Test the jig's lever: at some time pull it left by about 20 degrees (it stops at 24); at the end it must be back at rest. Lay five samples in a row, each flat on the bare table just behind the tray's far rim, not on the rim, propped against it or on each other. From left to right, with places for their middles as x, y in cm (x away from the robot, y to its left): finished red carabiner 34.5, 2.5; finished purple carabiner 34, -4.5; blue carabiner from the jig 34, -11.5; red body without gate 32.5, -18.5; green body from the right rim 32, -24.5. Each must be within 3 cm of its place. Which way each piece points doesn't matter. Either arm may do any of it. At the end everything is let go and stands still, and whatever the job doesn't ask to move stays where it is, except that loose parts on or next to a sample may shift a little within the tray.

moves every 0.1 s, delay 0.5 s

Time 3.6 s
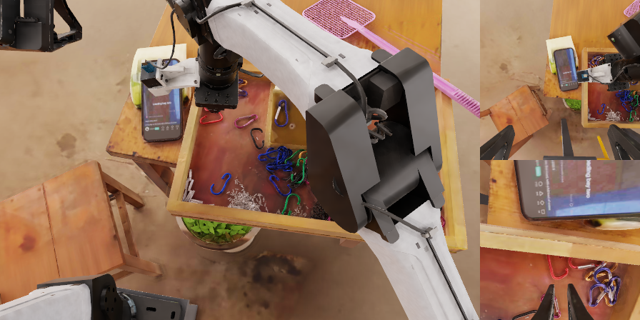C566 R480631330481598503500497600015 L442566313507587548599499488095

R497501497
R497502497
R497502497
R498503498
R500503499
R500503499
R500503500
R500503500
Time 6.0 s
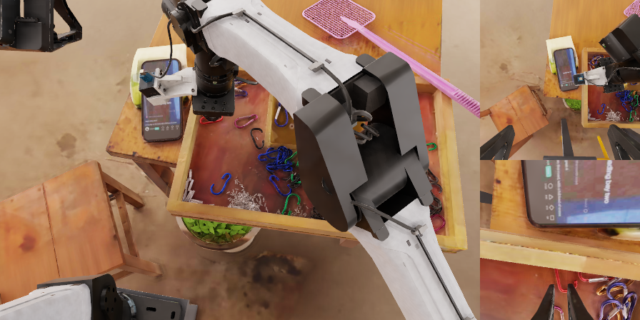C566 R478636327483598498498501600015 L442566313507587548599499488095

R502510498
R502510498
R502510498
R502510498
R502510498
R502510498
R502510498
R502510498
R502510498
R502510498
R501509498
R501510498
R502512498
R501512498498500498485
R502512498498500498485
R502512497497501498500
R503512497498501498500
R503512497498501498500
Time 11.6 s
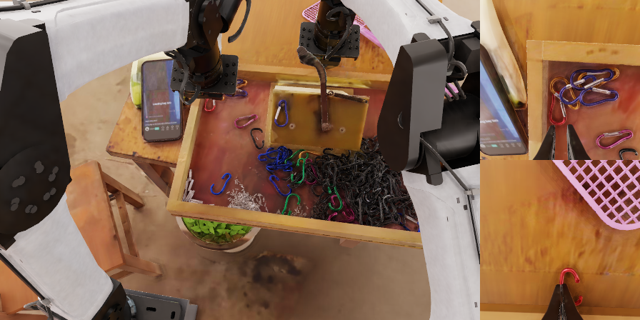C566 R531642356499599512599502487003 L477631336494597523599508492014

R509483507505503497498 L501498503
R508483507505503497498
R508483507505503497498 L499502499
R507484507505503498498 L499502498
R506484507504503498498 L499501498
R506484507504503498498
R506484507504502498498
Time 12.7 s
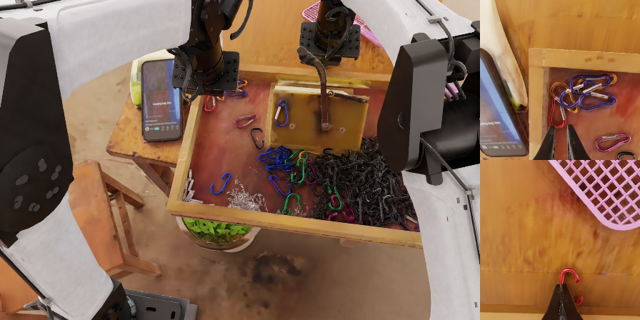C566 R532641357500599512599502487003 L478631338493597525599509493014

R506487504503502498498
R506487504503502498498
R506487504503502498498
R506487504503502498498
R505488504504502498498
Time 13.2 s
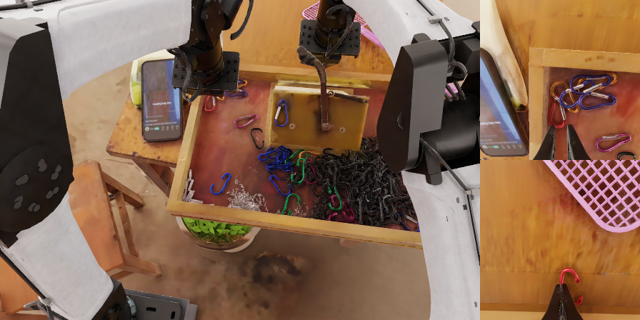C566 R532641357500599513599502487003 L478631338493597525599510493014

R504488505504502499498
R503489504503501499498
R502489504503501500498
R502489504503501500498
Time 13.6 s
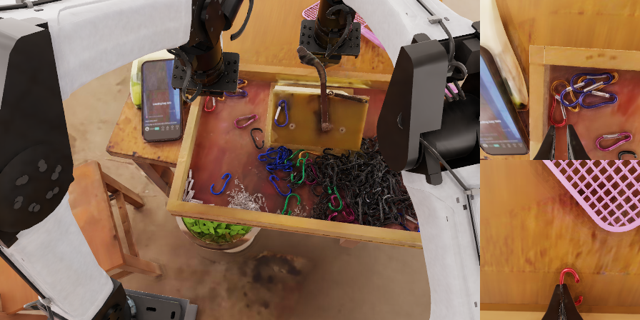C566 R532641357500599513599502487003 L477631337492597524599510493014

R501489504503501500498
R501489504503501500498
R501489504503501500498
R501489504
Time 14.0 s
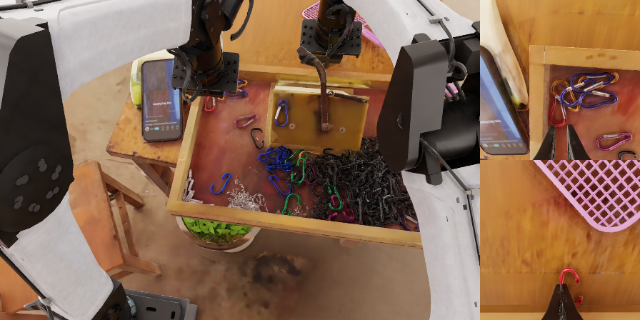C566 R533640357502599513599500486003 L477631337492597524599510493014

R501489504
R501490503
R501491502
R501491502
R501491502
R501491502
R501491502
R501497502
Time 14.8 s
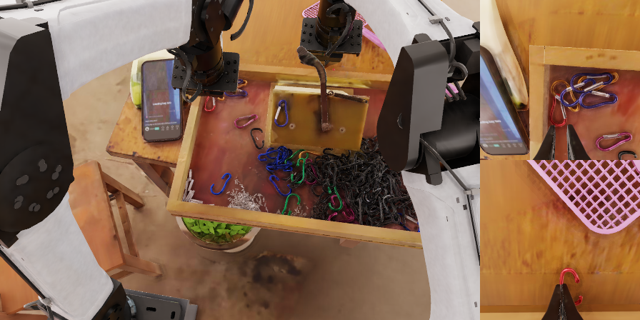C566 R533640358502599514599500485003 L477631337492597524599510493014

R501502503500500500498
R501502502500500500514
R501502502500500500511
R501507499499500500508
R501508499
R501508499
R501508499
R501499499500500500500
R501490499502500501500
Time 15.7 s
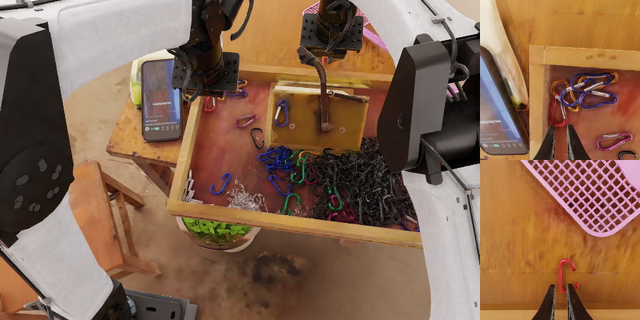C566 R533638359502599516599500485014 L477631337492597524599510493014

R501465499507500502500
R501439500512500503500
R499412501519497503518
R498399500525495503518
R496409485527487501510
R494425474528480499500
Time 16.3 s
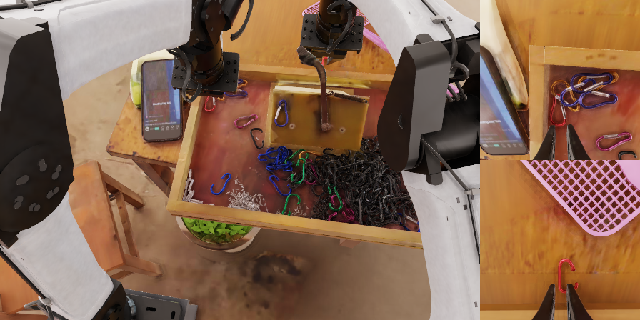C566 R533638358502599515599500485014 L477631337492597524599510493014

R491444464530473499500
R486452464534468500500
R480462462535464502500 L501507498498500501500
R475466463536461504500 L501515496496501502500
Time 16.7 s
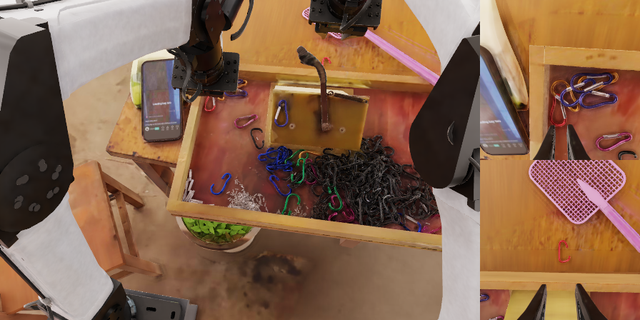C566 R534615355499596530599505486031 L477631337492597524599510493014

R475478472531465506500 L501521495495501503500
R477490480525469506500 L500523494494501503500
R481505495514478505500 L499518495496500502500
R485518502506485503500 L499513497497500502500
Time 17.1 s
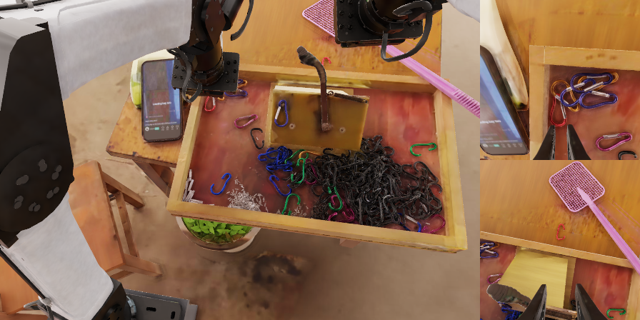C566 R536600337492587548600504508031 L477631337492597524599510492014

R488517506502490502500 L499509499
R490517506501493502500 L500509500498500501500
R493512505501495502500 L499509499
R494507504502496502500 L499509499
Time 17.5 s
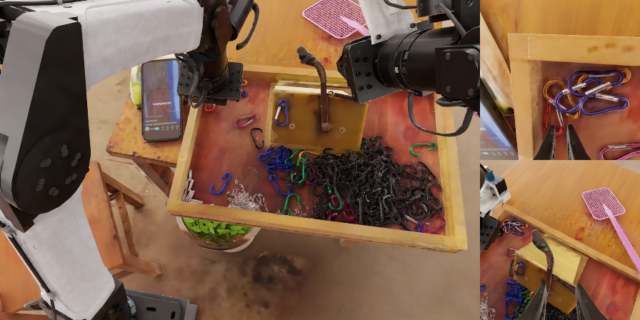C566 R532598324472574561593504538031 L478637336490598518599512491014

R494504504502496502500 L498509496
R494504504502496502500 L498509496
R494504503502496502500 L498509496
R495504503502496501500 L498509496
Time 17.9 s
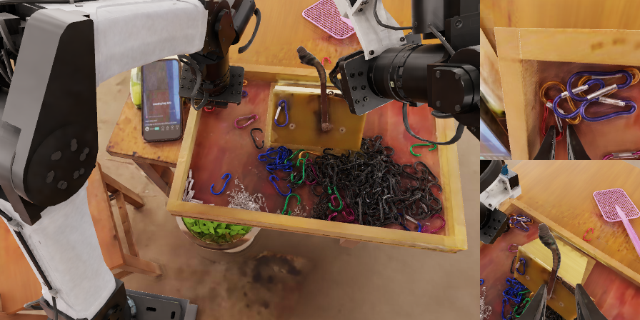C566 R530602324467574559590504544031 L478639336489598517599513491014

R495504503502496501500 L498509496
R495504503502496501500 L498509496
R495504503502497502500 L498509496
R495504503502497502500 L498508496
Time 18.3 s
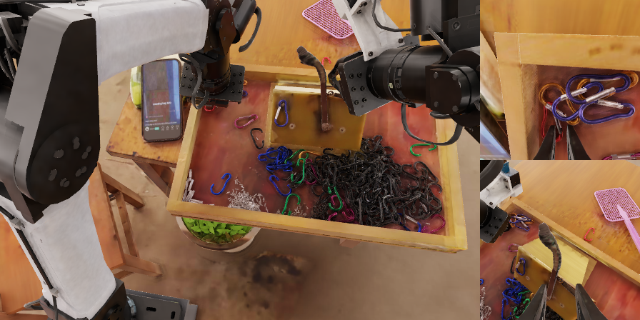C566 R530603324467574559589505545031 L478639336489598517599513491014

R495504503502497502500 L498508496
R495504503502497502500 L498508496
R495504503501497502500 L498508496
R495504503501497502500 L498508496498500501486
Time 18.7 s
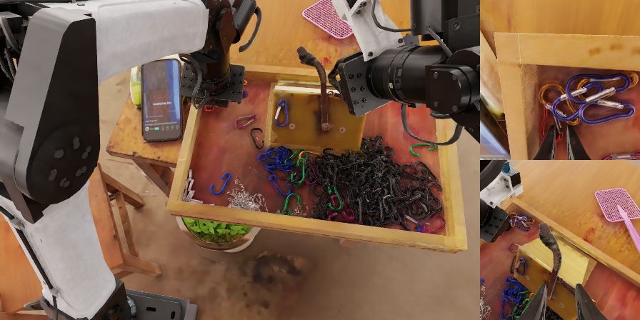C566 R530602324467574559589504545031 L478639336489598517599513491014

R495504503501497502500 L498508496498500501486
R495504503501497502500 L498508496
R495504503501497502500 L498508495
R495503502502497501500 L498508495
R496502501 L498508495
R498501501 L498508495
R495506504499498500500 L499506489497501500497
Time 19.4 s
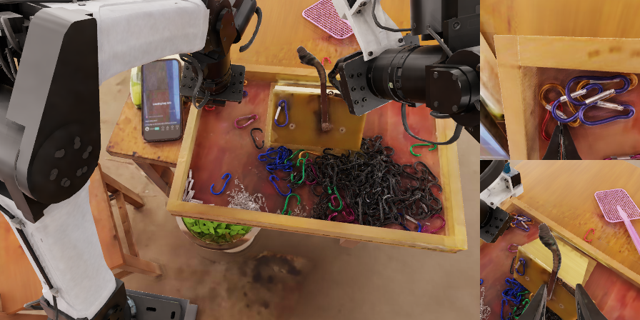C566 R530603324466574559589505545031 L478639337489598518599513491003

R491513507497497500500 L500503482497502500497
R486522512494497499500 L500499474498503500497
R482523517494496499500 L501494466498504500497
R481517519496496499500 L502478468500504497497
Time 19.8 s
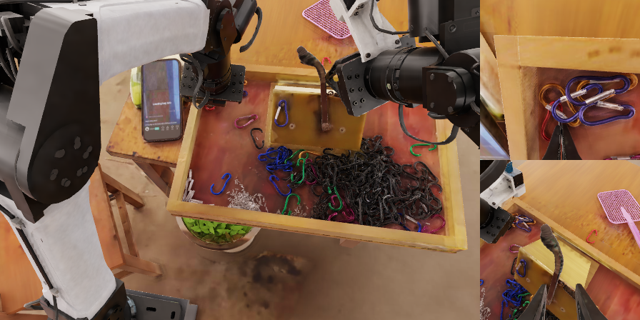C566 R529603325464573559588505547031 L478639337488598518599513491003

R480512516498496499500 L501463475504503495497
R486503511500497500481 L499442496511501491497
R490497507501498500481 L497424513517501489498
R491497503500496498490 L494425537515501489497
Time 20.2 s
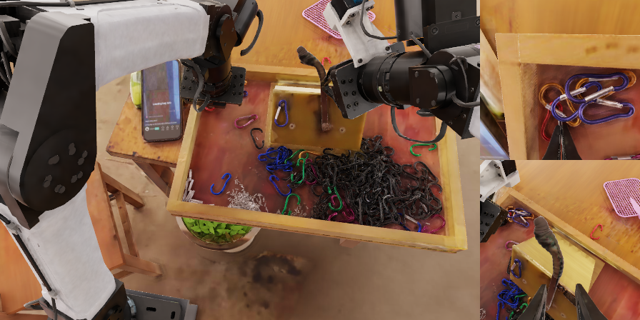C566 R528611326465577553588508547031 L478639335488597521598514490003

R491497503501495494500 L489431557512502490498
R489498503501492491500 L495454570506503492497
R487498503501490489500 L503479568499504494497
R485498503500489488500 L518512554490506496497
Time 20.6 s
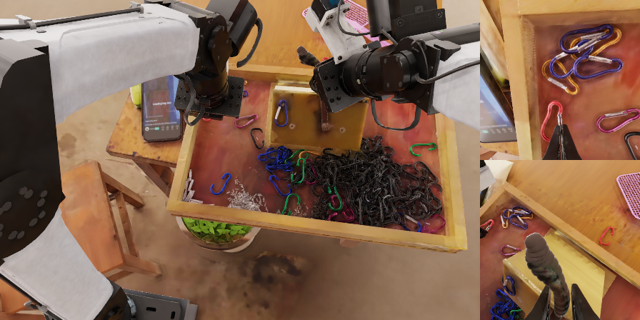C566 R524616330463579549586510549019 L479632328492597523598512487003

R484499502500488487500 L527528543486506497497
R484500499500487487500 L523535525485505498497
R483502495499487487500 L516535511486504499497
R483502494498488489500 L509528498488503500498
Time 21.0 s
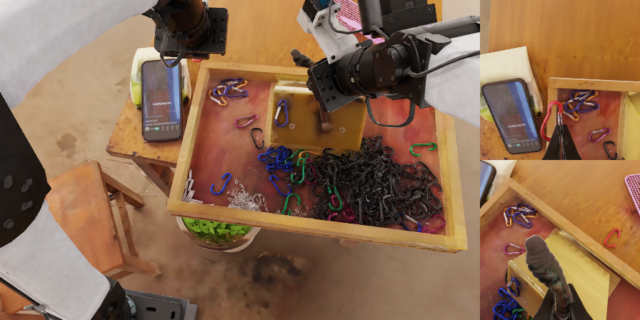C566 R522616330464581546584508553014 L476614349500593536599504491003

R483502494498488490500 L506521495491503500497
R485501494499491493500 L504509495495502500497
R486501494499493496500 L505500497498502499497
R486500494499494498500 L505491500
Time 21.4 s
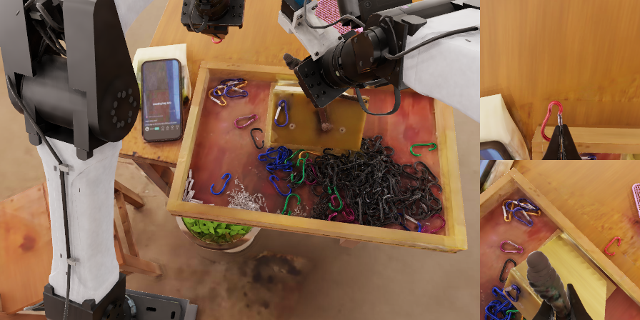C566 R519617332469585543579498561013 L483628367502597524599501488003

R486500494499494499500 L505487501501502498497
R486500494499494499500 L505486502501502498497
R486500494499494499500 L505486501501502498497
R486500494499494499500 L504487501501502498497
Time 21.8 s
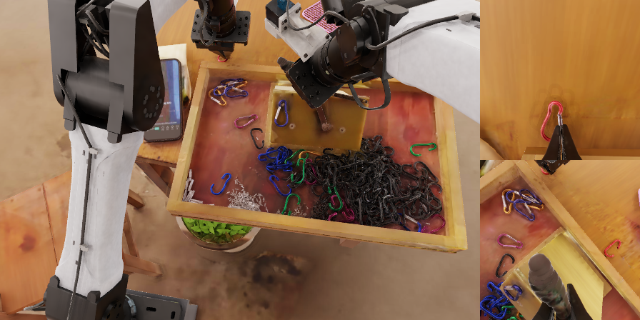C566 R518617332474588540575492566014 L483640365500599513599502487003

R486500494499494499500 L504487500501502498497
R486500494499494499500 L504487500501502498497
R486500494499494499500 L504487500501502498497
R487500494499494499500 L504487500501502498497
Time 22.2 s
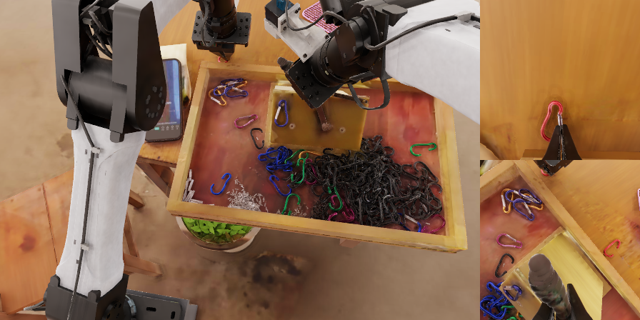C566 R518617332474588540575492566014 L484641366500599512599502487003

R488500494499495501500 L504487500501502498497
R489500494498496502500 L504488500
R488500494498496502500 L503490501
R488500494498496503500 L502491501
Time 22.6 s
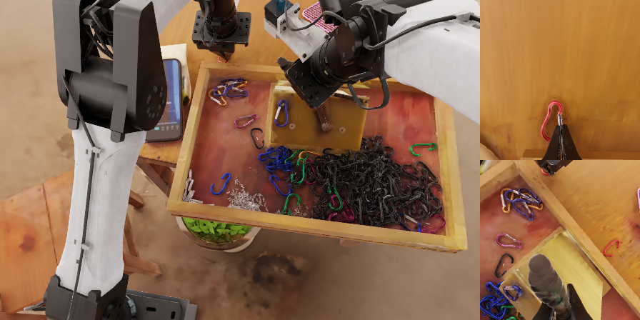C566 R518617332475588540574491566014 L484641366500599512599502487003

R489500494498496503500 L502491501
R489500494498496503500 L501492501
R489500494498496503500 L501492501
R488500494498496503500 L501492501
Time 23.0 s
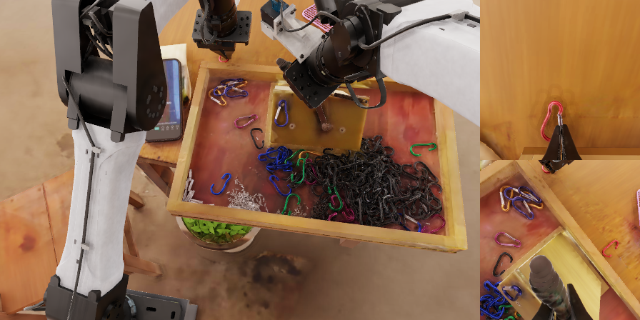C566 R518617332477589540573489567014 L484640365501599511599501486003

R488500494498496503500 L501492501
R489500494498496503500 L501492501
R489500494498496503500 L501492501
R489500494498496503500 L501493501
R488500494498496503500 L501493501
R489500494498496503500 L501493501
R489500495499497503500 L501493501
R489500494499497503500 L501493501
R488499495498496502500 L500493501
R486497495498494501500 L500493501
R485495495498493500500 L500493501
R484494495498493500500 L500493501
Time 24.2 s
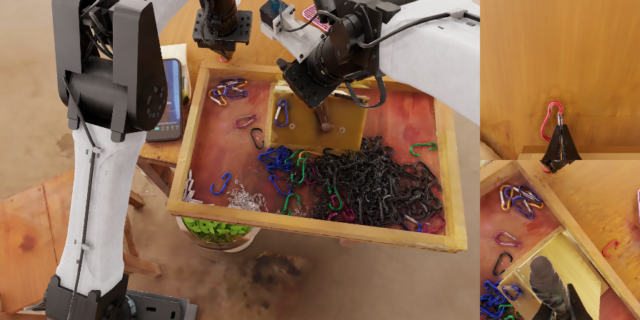C566 R518617332477589540573489567014 L485639365501599511599500485003

R485494495499495501500 L500493501
R486494495499496503500 L500493501
R486494496499497504500 L500493501
R486494496499497504500 L500493501
R486494496499497504500 L500494501
R486494496500497504500 L500497501
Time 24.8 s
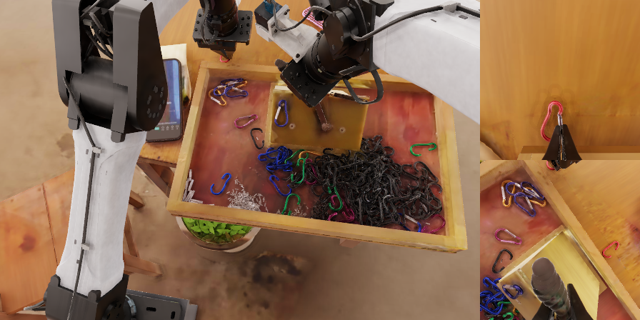C566 R517617332479590537570487570014 L485639365501599511599500485003

R486494496500497504500
R486494496500497505500
R486494496500497505500
R486494496500497505500
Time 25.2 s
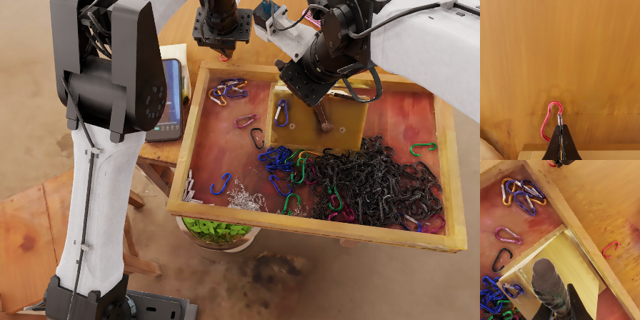C566 R517617332480591537569487571014 L485638365502599512599500485003

R486494496500497505500
R486494496500497505500
R487494496500498505500
R487494496500498504500
R487495496500498504500
R484492498500498504500
R480490500500498504500
R481490500500498505500
R481490500500498505500
R481490500501498506500
R480490500501498507500
R480490500502498507500
R481490500502498507500
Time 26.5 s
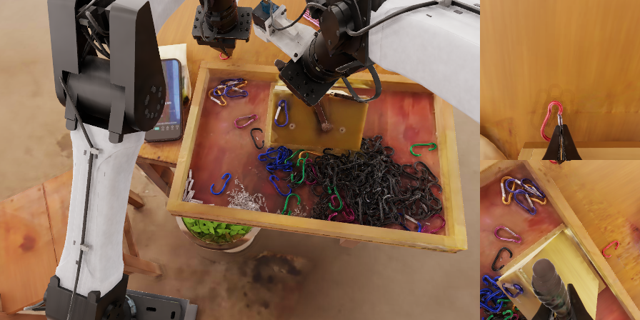C566 R517617332481592536569486571014 L485638366502599513599500485003

R481490500502498507500
R480490500502498507500
R481490500502498507500
R481490500502498507500
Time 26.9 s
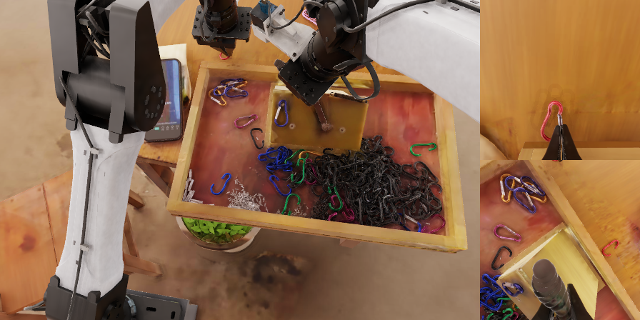C566 R517617332483592535568486571014 L485638366502599513599500485003

R480490500502498507500
R481490500502498507500
R481490500502498507500
R481490500502498507500
R480490500502498507500
R500500500500500500500
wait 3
R499496499
R499493498
R497489496
R496486495501500501500
R494486494501500502500
R491486493502500503500
R491486493502500503500
R492486493502500503500
R492486493502500503500
R492486493501500504500
R492486493501500504500
R492486493501500504500
R492486493501500504500
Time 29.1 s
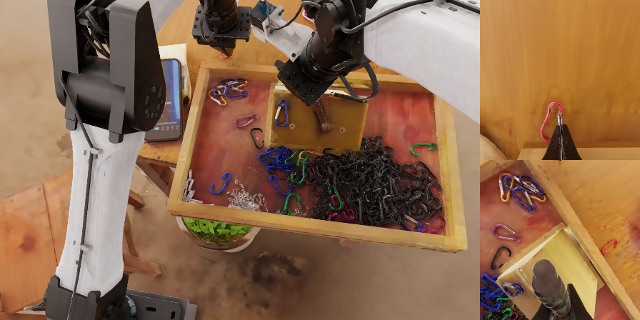C566 R517617332484592535568485571014 L485637366502599513599500485003

R492486493501500504500
R492486493501500504500
R492486493501500504500
R492486493501500504500
R492486493501500504500
R492486493501500504500
R492486493501500504500
R492486493501500504500
R496486494501500503504
R500485495
R504485497500500502500
R513487498
R513487498
R514489498
R511490497500504501500
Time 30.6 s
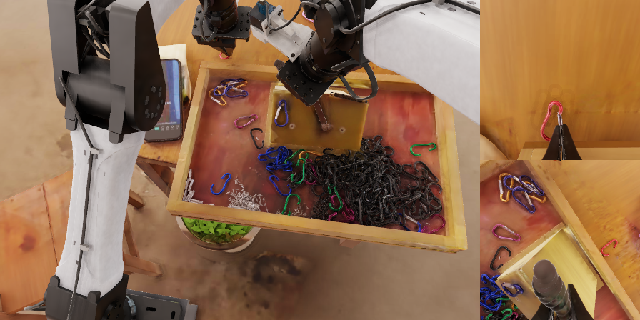C566 R516617332484592536568484572016 L485637366502599513599500485003

R507491496500504501500
R503492495501504502500
R499492494501504502500
R500493494501504502500
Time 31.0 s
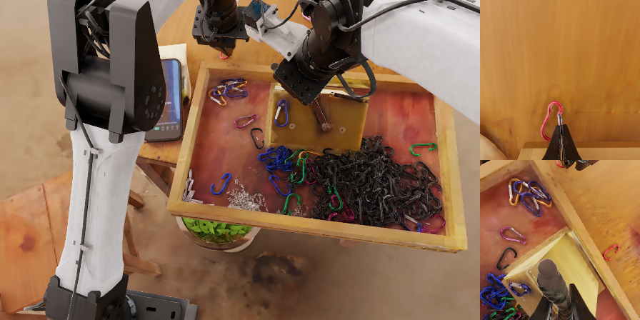C566 R515616331481592535566485574018 L485637366502599513599500485003

R501492495501504502500
R501493495501504503500
R501492495501504503500
R501493495500504503500
R501493495500504503500
R501492495500504503500
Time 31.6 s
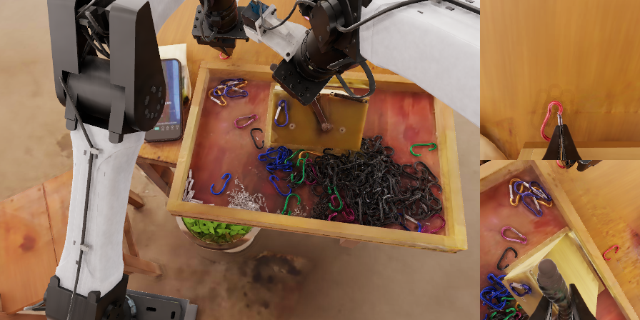C566 R515616331482592535565484574018 L485637366502599513599500485003

R501492495500504503500
R501493495500504503500
R501492495500504503500
R501493495500504503500
R501493494500504503500
R501492495500504503500
R501492495500504503500
R501492495500504503500
R502493496501506507500 L500504500
R503493497501508510500 L500508499499500500498
R506494499501510515500 L500512499498500501498
R509494501501512519500 L499515498497500501498
R513493502500514521500 L499514498497500501514
R517493502500516521500 L500509499499500501511
R520494501500517520500 L500495501502500499507
R521494500500518519500 L500485502504500499500
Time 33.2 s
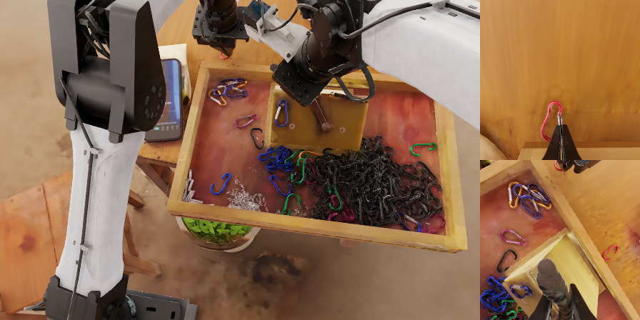C566 R515616331480590538568485572019 L485638366502599513599500485003

R521496499499517516500 L501464498508503498500
R521497498499515514500 L501442496513507497500
R517499497498511510512 L505430487519520497500
R514500496497509507512 L510427482525532497500
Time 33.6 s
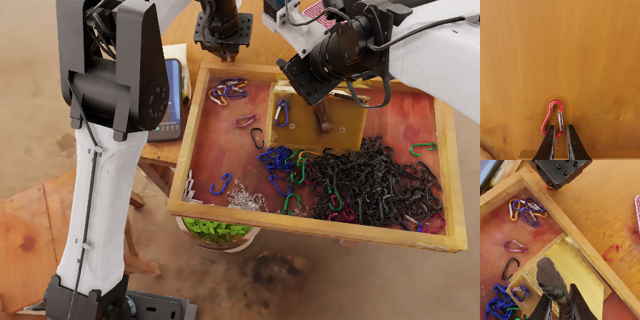C566 R516614332470585543576495565019 L485641365501599510599500485014

R518494494500508503507 L514442472526543497500
R525487492503509501500 L518458470526550497500
R534476483505514500482 L518472467525553495500
R542466478507520500482 L519478465525555494500
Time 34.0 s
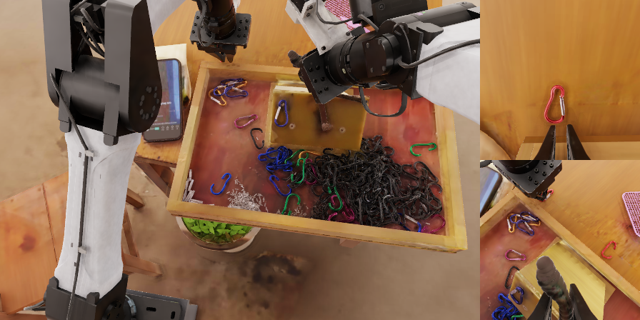C566 R519613333463579549583505556022 L484636362502599512598501482013

R551473477501535500490 L520481462524555491500
R560485482494550498500 L521482460523554489500
R569504487485563498500 L519491466518547489500
R576517486480571499500 L516501471513540490500
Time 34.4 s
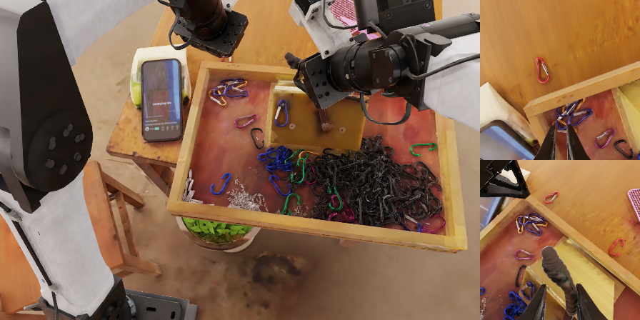C566 R519611330460577549584509554027 L485620350513595528584504446013

R582516486480576501500 L512518484505527493500
R583512488483578503500 L509531491498517496500
R583516488484578506500 L507532498495509497500
R584521486485578507500 L505531499494505498500
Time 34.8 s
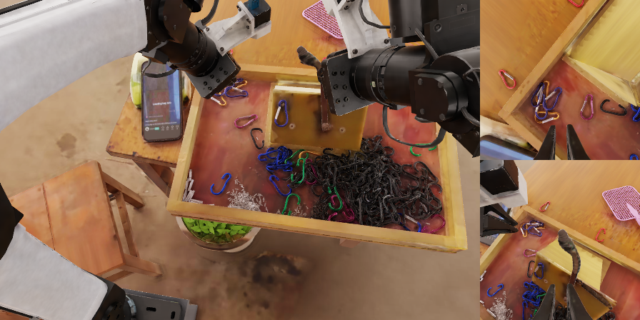C566 R524600321467574559593514535014 L488618334535589529548510413013

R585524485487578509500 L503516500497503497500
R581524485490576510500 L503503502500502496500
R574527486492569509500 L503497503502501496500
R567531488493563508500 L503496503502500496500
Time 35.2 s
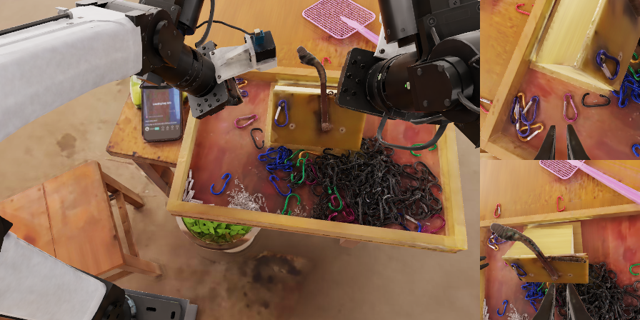C566 R537604317494586551594522474014 L491625328545587519524509403013

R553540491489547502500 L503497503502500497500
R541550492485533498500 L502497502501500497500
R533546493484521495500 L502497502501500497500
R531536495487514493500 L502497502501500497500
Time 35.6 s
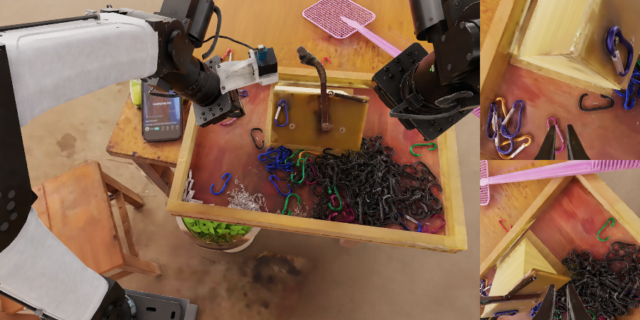C566 R553611313508593535553525419014 L491631327545589513521504402013

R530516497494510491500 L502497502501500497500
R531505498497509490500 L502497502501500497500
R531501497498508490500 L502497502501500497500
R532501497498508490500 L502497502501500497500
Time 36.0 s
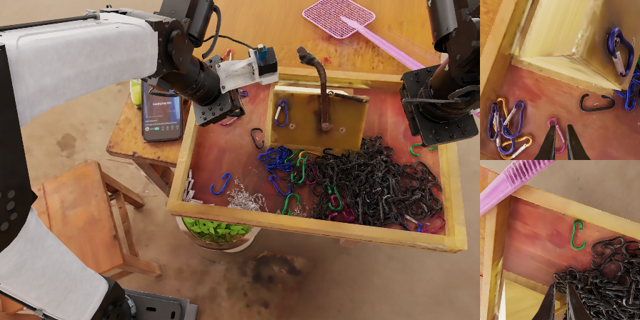C566 R561624311510598518516516403014 L491631328545588513521504402013

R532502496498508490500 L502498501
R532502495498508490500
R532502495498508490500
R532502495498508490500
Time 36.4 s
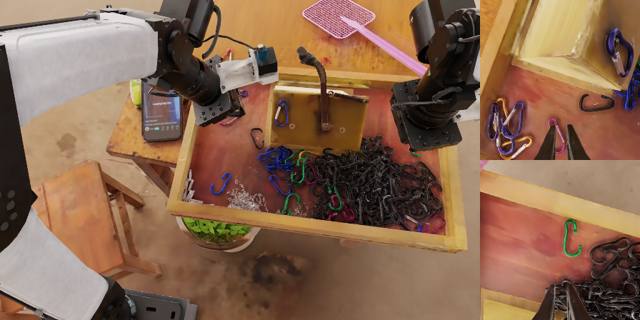C566 R561630311509599511512509401014 L492631328545588513521504402013

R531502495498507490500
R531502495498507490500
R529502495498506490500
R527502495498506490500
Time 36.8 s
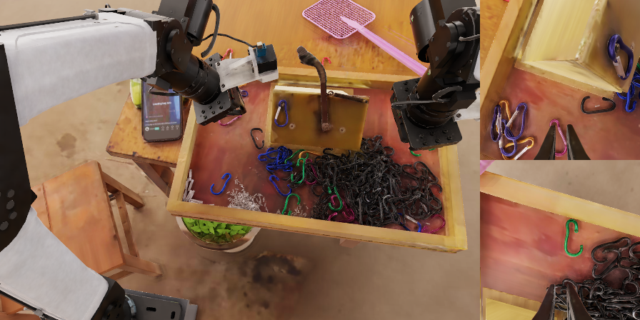C566 R561630312509599511512510401014 L492631328547587514521505402013

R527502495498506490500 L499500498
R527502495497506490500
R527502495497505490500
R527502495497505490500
